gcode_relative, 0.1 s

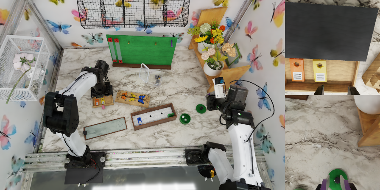R 259 -325 175, 70 6 -71, 8 -100 0, 31. L 341 223 62, 7 0 -100, 21 -98 2, 29. Camera -91 16 901, 45 -1 -89, -3 -100 0

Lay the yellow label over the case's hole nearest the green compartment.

T1 G91 G1 X0.0 Y0.0 Z0.0 A0.0 B0.0 C0.0 S28.9
T2 G91 G1 X-0.8 Y1.4 Z-1.2 A-0.2 B0.4 C0.1 S28.6
